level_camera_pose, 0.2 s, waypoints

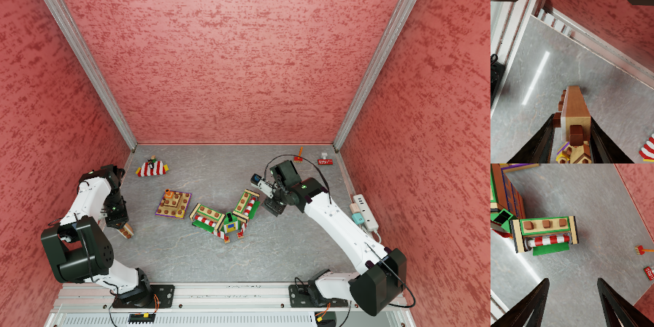R 103 699 406, -26 87 42, 53 -24 81, 68. L -467 778 346, -21 97 -14, -50 2 87, 43. Camera 893, 1 77 63, 100 -1 0
R526675352474587542553476581068 L383694336479597486450502587043

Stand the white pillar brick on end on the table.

R526675352474587542553476581069 L383695337478597487451500587069
